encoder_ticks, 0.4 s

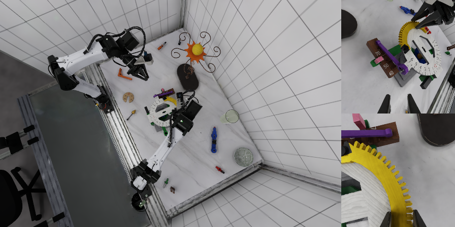R joints 27 123 123 -67 -21 -41, 416 -24 171, 14 47 -87, 96 -30 -1, 26. L joints 6 84 78 -62 50 25, 323 210 241, 31 -73 -61, -58 -65 48, 21. Camera 297 -149 976, 8 16 -98, 89 -45 0
2361,3452,3448,1285,1810,1581,26,2120,2998,2931,1339,2613,2331,21

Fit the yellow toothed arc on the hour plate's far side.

2371,3404,3368,1306,1851,1646,0,2120,2998,2931,1339,2613,2331,20
